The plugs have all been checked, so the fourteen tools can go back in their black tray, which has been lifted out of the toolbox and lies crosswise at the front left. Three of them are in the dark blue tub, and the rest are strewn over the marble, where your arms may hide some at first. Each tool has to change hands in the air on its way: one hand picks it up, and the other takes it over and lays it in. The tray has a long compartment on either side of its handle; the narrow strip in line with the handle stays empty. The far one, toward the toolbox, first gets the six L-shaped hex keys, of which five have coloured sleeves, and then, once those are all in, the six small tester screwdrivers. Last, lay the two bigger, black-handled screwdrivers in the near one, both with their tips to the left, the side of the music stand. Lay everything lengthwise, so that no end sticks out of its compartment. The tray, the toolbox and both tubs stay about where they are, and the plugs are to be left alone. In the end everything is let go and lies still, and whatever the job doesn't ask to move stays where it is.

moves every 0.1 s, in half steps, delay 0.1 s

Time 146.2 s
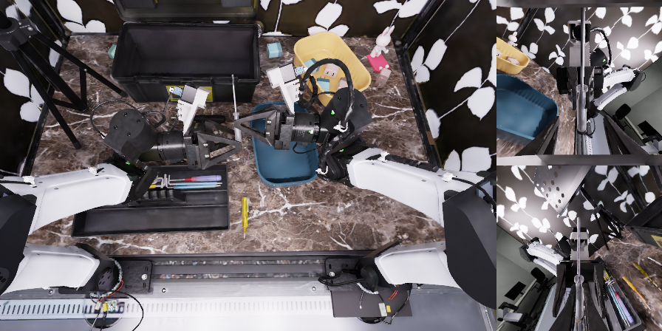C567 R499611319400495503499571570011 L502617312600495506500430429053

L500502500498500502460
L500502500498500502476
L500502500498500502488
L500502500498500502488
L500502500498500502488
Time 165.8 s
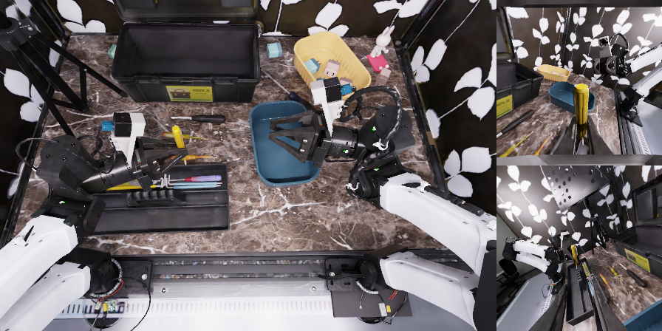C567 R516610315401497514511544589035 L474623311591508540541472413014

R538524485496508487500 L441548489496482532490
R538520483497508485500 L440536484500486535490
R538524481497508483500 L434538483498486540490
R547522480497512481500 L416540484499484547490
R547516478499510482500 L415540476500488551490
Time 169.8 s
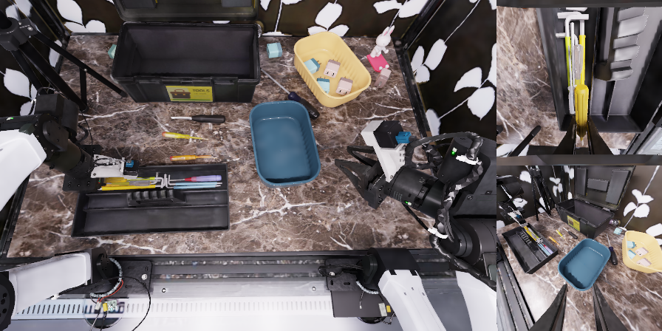C567 R550614305437546562570499571035 L419658305500600503505503400014

L503502486494500499490
L502500492
L501500496
hold
hold
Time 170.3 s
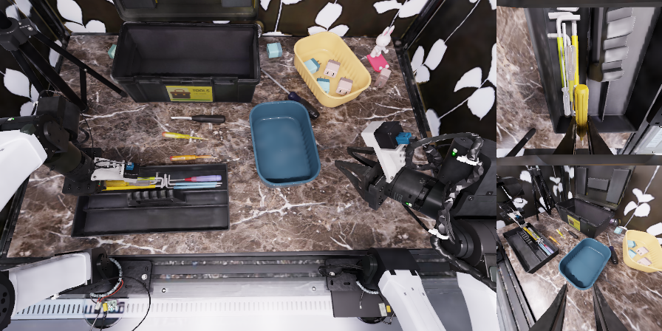C567 R550615304437547562570500571035 L419659303500600500504500400014

hold
L518512503
L535524509
L531534508
L516536511
L502530513506494501490
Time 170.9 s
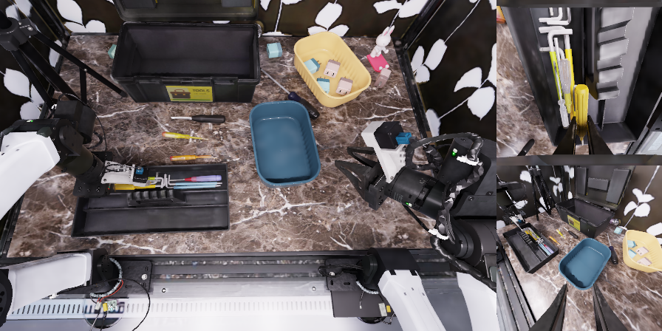C567 R550614304437547562570500571035 L423663302501600497501497400014

L499524514508494502490
L499516514508496502490
L498512512506496501490
L498506512506496501490
L498502512504496501490
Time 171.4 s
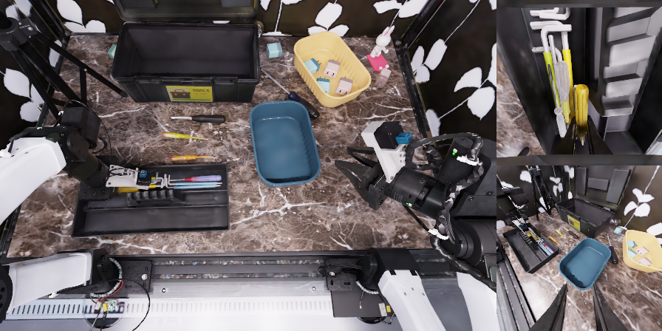C567 R550614304437547562570500571035 L423667302500600498502498400014

L498502510504496501514
L498500510504496501509
L500500510504496501507
L498500508
L499500506
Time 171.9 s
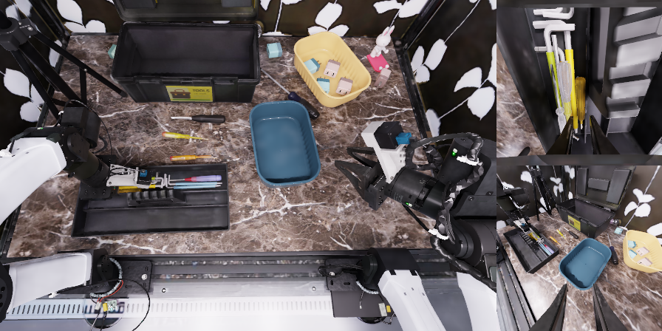C567 R549614304437547562570500571035 L423667303500600499503499400023

hold
hold
R500500502502500498509 L504470501
R500500502502500498509 L508440502
R500500502502500498505 L508432502
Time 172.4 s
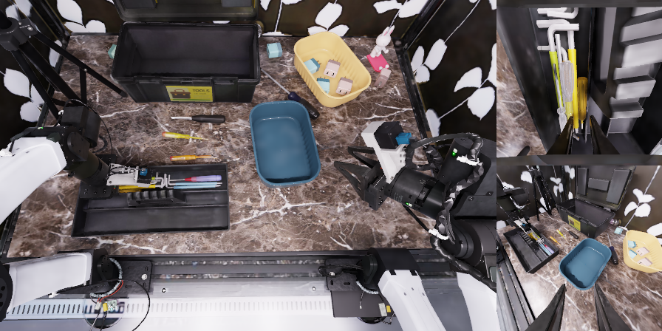C567 R549614304437546562570500571041 L423666303500600500504500400023

L524426513502500500507
L538432515498500500507
L548430525496500499505
L533450517
L539470518494494501500
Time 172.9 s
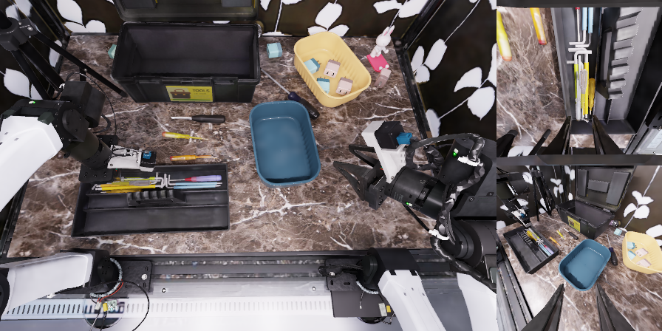C567 R549614304437546562570499572044 L429653310500600503502503400030

R502504500 L549482522494494501500
L562482536496496501500
L567488545500494500500
L567496545500492500500
L549500532500492500500
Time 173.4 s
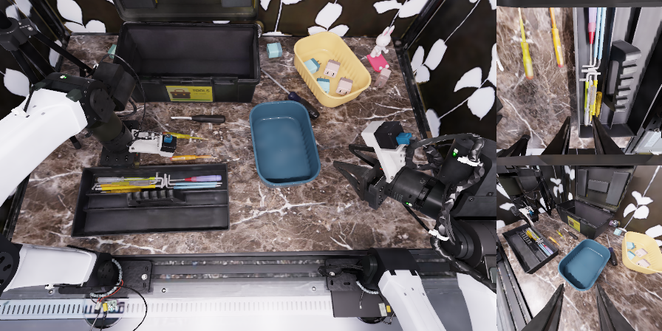C567 R549614304437546563570498572044 L441650317500600500503500400030

L545506531500492500500
L547508533502494500500
L553512541504496499500
L553518543504496499500
L543518539506494499500
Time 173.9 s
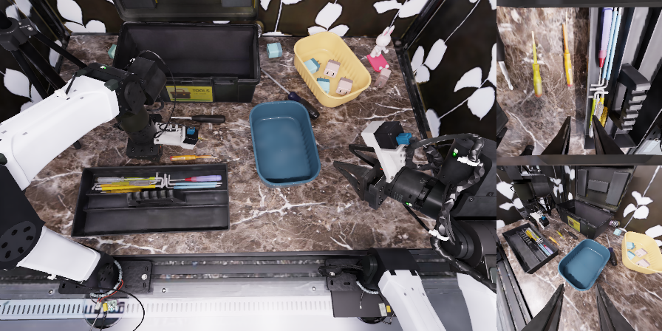C567 R549614304437546563570498572044 L451654322499600498505498400030

L540518536506494499500
L527510528506496499500
L522512525506496499500
L516512521506498499500
L515510519
